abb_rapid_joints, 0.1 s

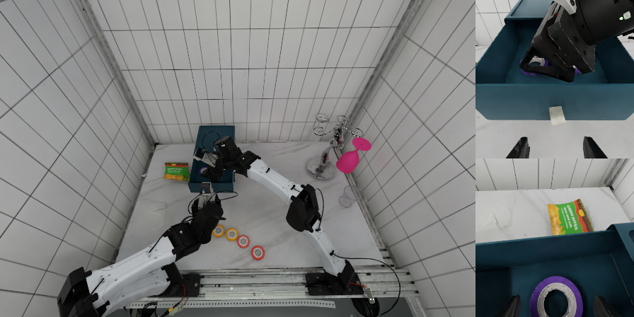R joints 45 139 136 -36 -20 -25, 411 199 196, 26 77 -58, 96 -23 14, 64. L joints -51 53 34 -14 -46 -25, 265 165 203, 92 -1 -38, -1 -100 0, 47. Camera -107 55 875, 64 0 -76, -1 -100 -1
T_ROB_R: MoveAbsJ [45.1,138.8,136.0,-36.2,-20.4,-25.4], vmax, fine, tool0;
T_ROB_R: g_MoveTo 64.1;
T_ROB_L: MoveAbsJ [-51.4,53.3,34.0,-13.8,-46.1,-24.7], vmax, fine, tool0;
T_ROB_L: g_MoveTo 46.6;

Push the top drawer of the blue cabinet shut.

T_ROB_R: MoveAbsJ [43.1,131.4,138.9,-50.6,-24.6,-29.0], vmax, fine, tool0;
T_ROB_R: g_MoveTo 64.9;
T_ROB_L: g_MoveTo 45.8;
